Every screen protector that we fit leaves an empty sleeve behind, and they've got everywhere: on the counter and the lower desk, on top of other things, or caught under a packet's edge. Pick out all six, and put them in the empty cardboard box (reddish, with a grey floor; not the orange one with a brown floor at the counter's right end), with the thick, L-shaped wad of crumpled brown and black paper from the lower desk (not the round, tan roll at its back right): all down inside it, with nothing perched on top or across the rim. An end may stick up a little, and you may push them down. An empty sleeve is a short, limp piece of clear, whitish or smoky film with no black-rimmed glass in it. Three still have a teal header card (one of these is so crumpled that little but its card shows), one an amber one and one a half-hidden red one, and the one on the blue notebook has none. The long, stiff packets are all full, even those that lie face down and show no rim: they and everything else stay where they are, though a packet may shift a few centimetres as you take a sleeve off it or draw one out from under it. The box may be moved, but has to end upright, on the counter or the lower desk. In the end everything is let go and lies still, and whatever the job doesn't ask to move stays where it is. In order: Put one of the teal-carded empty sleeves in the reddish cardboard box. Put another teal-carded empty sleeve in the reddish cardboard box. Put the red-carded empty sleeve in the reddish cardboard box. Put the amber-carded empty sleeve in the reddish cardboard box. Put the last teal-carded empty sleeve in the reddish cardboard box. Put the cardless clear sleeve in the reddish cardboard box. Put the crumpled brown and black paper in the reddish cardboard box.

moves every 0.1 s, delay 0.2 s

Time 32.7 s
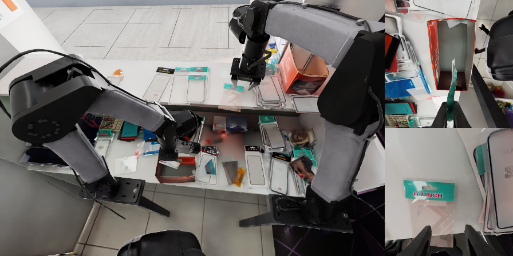C558 R544610362502599511596501473045 L473661315492600498499498400009

R502502498 L513534504502501494491
R502502499 L513534503502501493491
L513535501502501493491
L510528500501500494491
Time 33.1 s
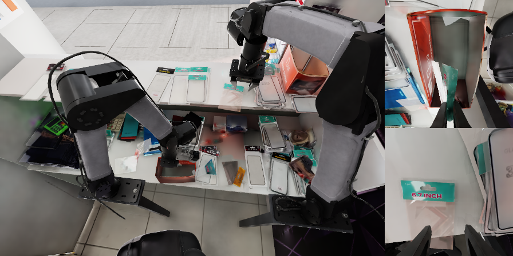C558 R544610362504599511596499473045 L473674315492600498498498400009

L510529498501500495491
L511530499501500494491
L510535497501499495491
L509535497501499496491
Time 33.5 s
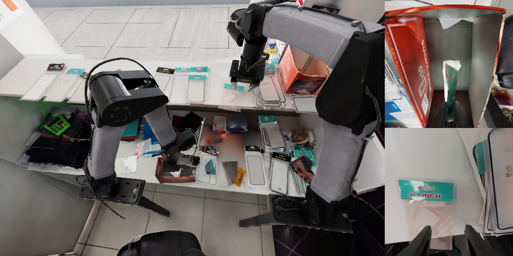C558 R544610362504599511596499473045 L472685313493600499496499400009

L513522501501498495491
L515509505502498494491
L518501508502498493515
L516499507501498494515
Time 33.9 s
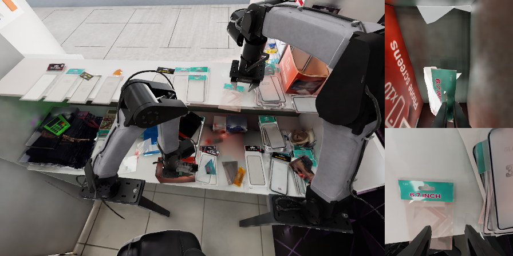C558 R544610362504599511596499473045 L470694310492600498496498400009

L513499505501498496513
L511499504500498497500
L509499503500499497500
L506499502
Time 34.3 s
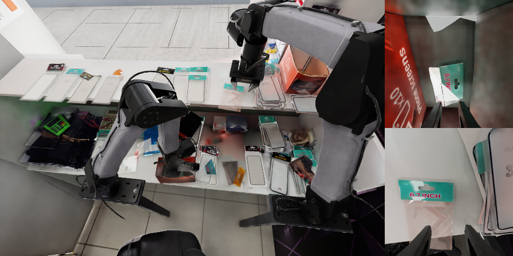C558 R544610362504599511596499473045 L473694312495600500497500400023

L503486500
L502473500
L501461501
L496458498
